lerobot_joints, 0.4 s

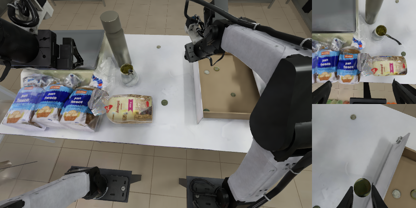R joints 9 115 93 -35 -11 -14, 498 -91 127, 50 28 -82, 46 -89 -3, 26. L joints 13 78 99 -84 6 11, 277 257 313, 47 0 -88, 2 -100 1, 92. Camera 52 -1 566, 44 6 -90, 8 -100 -3
{"right_j1.pos": 9.4, "right_j2.pos": 114.9, "right_j3.pos": 92.7, "right_j4.pos": -35.1, "right_j5.pos": -10.7, "right_j6.pos": -13.7, "right_grip.pos": 28, "left_j1.pos": 13.0, "left_j2.pos": 77.9, "left_j3.pos": 99.3, "left_j4.pos": -84.4, "left_j5.pos": 6.4, "left_j6.pos": 10.7, "left_grip.pos": 100}

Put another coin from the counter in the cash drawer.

{"right_j1.pos": 1.5, "right_j2.pos": 103.9, "right_j3.pos": 82.3, "right_j4.pos": -37.2, "right_j5.pos": -15.0, "right_j6.pos": -20.3, "right_grip.pos": 23, "left_j1.pos": 13.0, "left_j2.pos": 77.9, "left_j3.pos": 99.3, "left_j4.pos": -84.4, "left_j5.pos": 6.4, "left_j6.pos": 10.7, "left_grip.pos": 100}
